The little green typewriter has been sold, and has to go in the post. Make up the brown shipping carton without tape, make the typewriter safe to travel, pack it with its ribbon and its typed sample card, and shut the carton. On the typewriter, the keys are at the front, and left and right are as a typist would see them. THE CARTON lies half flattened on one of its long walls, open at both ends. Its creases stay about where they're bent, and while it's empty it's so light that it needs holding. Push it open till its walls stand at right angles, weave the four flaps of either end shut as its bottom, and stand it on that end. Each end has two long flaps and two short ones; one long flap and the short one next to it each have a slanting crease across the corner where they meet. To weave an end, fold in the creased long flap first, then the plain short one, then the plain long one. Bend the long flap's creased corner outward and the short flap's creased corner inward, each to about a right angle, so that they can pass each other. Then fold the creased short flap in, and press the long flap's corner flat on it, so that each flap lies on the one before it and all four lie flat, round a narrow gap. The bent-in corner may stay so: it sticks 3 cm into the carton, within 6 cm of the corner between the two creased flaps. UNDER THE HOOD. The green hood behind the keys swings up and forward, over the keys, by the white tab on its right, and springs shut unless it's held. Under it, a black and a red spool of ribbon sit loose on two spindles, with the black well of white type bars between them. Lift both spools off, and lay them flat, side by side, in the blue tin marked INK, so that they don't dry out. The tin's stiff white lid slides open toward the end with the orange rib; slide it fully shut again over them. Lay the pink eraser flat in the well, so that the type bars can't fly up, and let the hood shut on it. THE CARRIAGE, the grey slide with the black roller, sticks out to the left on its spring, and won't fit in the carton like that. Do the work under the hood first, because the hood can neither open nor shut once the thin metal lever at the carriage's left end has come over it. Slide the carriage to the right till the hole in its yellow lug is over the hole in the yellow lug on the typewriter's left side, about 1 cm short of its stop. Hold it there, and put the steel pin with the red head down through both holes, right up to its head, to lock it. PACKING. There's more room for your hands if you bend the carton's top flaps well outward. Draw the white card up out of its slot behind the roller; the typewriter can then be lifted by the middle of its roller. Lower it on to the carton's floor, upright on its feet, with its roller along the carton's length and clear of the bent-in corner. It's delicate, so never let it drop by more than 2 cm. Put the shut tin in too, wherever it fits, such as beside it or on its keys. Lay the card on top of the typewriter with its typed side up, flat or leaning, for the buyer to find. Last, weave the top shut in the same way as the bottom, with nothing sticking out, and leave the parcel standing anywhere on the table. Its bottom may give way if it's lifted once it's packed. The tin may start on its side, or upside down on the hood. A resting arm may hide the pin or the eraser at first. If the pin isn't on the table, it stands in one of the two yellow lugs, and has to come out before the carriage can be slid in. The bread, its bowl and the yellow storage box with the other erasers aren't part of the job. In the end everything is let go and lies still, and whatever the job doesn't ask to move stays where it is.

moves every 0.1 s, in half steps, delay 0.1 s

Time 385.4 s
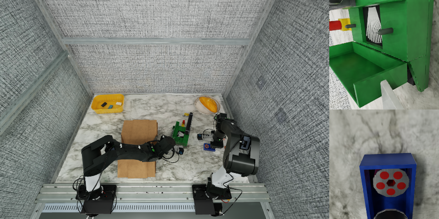C551 R580710342501600498517501599027 L511703353532558575477582447000

R500494503
R499494501
R499496501
hold
hold
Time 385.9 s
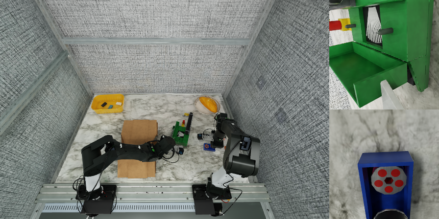C551 R580710342501600500517500599027 L511703353532558575477582447000

hold
hold
R494502497
R492502497
R493502496
R494500500
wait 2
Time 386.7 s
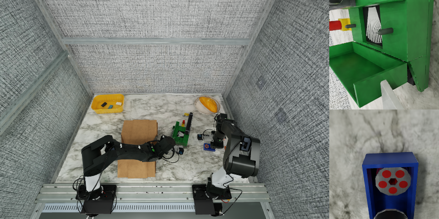C551 R580710342501600499517501599027 L511703353532558575477582447000

hold
hold
hold
hold
hold
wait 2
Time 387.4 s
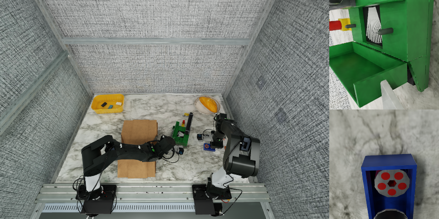C551 R579710342501600499517500599027 L511703353532558575477582447000

hold
R500506503
R500510506
R500510506
R499516501
R497520497
R497526494
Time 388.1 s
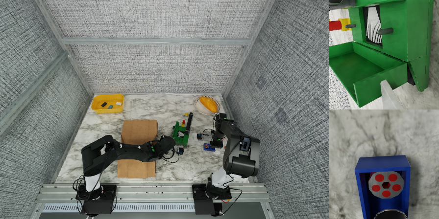C551 R579711343501600501517499599027 L511703353532558575477582447000

R497522494
R500518497
R501514499
R501512499
R500512497494500503490
